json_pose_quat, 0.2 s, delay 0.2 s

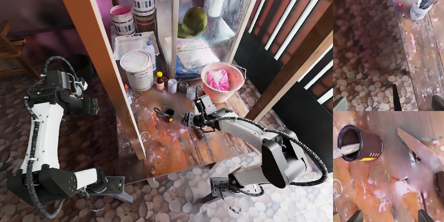R 286 -106 95, 34 43 -83, 2 -89 -45, 59. L 275 358 241, 47 2 -88, 1 -100 -2, 93. Camera -129 -5 826, 56 1 -83, 1 -100 -1
{"right": {"position": [0.286, -0.106, 0.095], "rotation": [0.231, -0.957, 0.033, -0.172], "gripper": 0.059}, "left": {"position": [0.275, 0.358, 0.241], "rotation": [0.012, -0.971, -0.002, -0.240], "gripper": 0.093}}

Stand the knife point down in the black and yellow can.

{"right": {"position": [0.289, -0.139, 0.101], "rotation": [0.156, -0.922, -0.099, -0.341], "gripper": 0.058}, "left": {"gripper": 0.094}}
